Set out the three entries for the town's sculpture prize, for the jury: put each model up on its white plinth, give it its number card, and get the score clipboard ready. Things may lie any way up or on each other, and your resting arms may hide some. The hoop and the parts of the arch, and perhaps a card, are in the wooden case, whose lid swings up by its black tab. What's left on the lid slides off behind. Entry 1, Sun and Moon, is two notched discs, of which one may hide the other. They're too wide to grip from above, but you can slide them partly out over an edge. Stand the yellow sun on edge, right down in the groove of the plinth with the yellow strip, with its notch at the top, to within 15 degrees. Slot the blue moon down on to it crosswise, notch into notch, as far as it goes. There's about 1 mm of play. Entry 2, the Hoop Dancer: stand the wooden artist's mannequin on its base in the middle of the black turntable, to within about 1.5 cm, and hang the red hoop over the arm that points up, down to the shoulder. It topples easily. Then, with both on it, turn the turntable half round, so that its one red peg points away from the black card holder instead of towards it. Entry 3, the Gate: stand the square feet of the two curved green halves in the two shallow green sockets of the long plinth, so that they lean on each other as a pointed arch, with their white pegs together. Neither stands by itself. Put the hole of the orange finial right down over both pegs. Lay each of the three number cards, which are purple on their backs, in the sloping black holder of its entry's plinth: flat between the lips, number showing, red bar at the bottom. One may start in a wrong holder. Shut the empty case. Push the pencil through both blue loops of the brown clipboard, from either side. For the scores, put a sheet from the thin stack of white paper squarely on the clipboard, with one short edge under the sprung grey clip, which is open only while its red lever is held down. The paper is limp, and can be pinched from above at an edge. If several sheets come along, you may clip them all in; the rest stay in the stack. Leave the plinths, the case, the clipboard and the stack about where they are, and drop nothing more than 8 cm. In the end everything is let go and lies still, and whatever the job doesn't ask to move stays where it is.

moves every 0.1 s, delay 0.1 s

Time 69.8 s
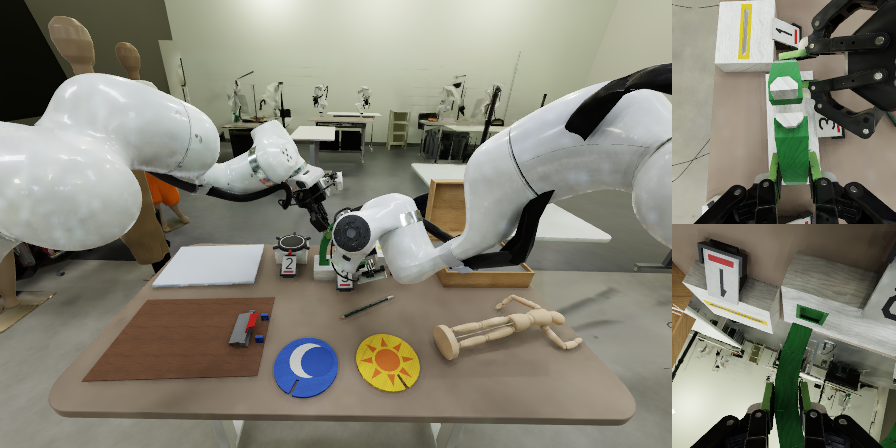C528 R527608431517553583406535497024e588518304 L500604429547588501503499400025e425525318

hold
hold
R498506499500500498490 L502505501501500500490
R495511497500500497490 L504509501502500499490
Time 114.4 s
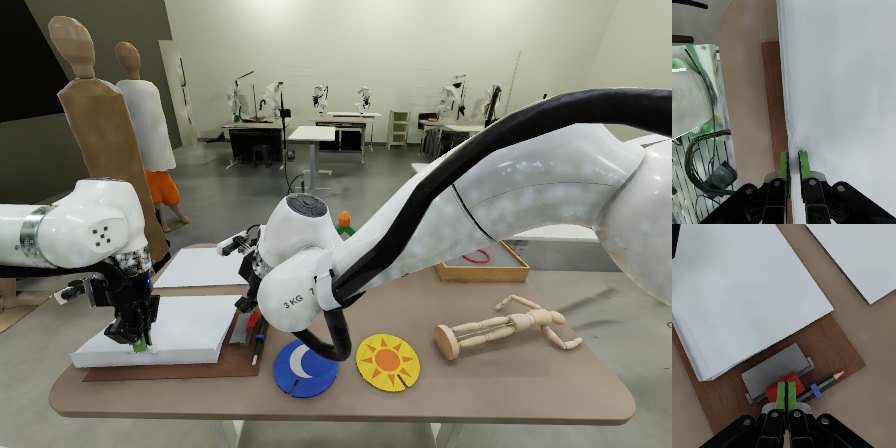C528 R454621371456587524546499589000e572522299 L402628347501598480496520598009e399510253

L500514490
L500517490
L500500500
L500500500
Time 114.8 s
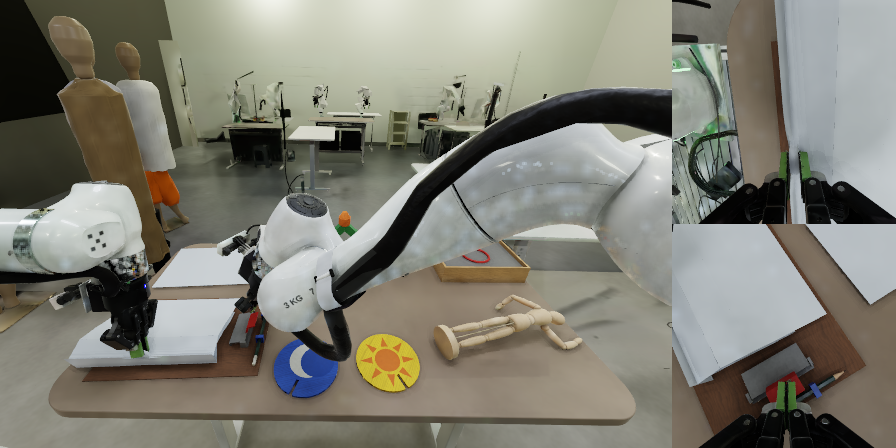C528 R454621371456587524546499589000e572522299 L402629344501598479496521598009e399511251

L500499503
L500502498
hold
hold
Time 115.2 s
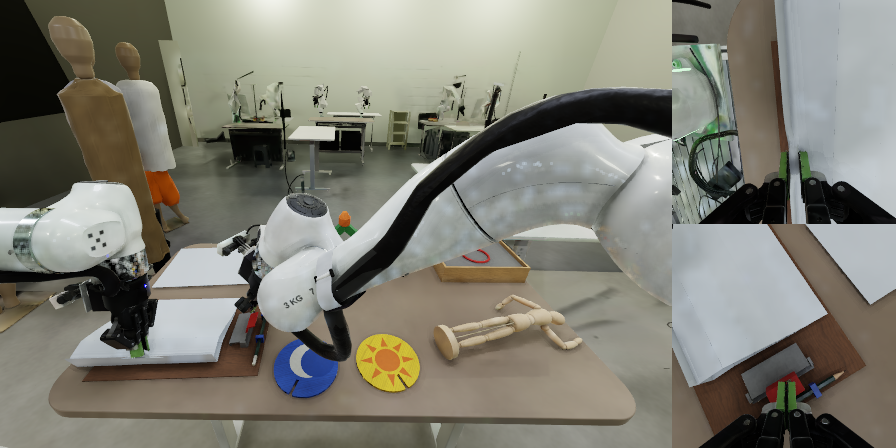C528 R454621371456587524546499589000e572522299 L402629345501598479496521598009e399511251

L500501498
L500502496
L500503495
L500503496
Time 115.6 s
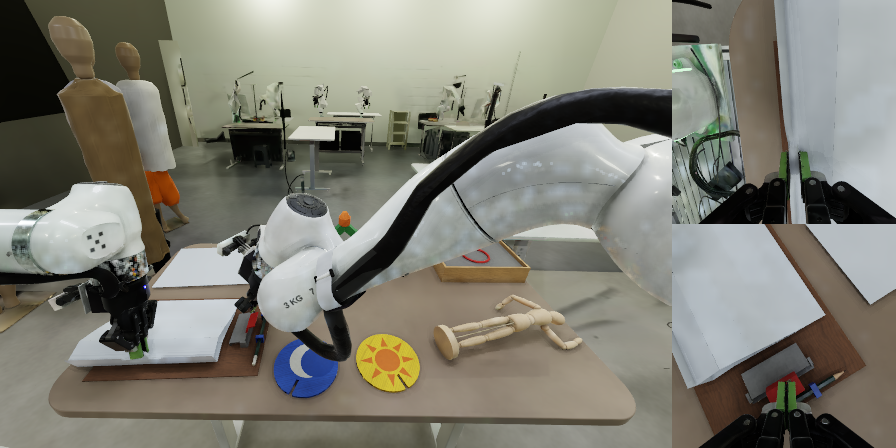C528 R454621371456587524546499589000e572522299 L402629344501598479496521598009e399511250

L500502497
L500502497
L500503496
L500503496
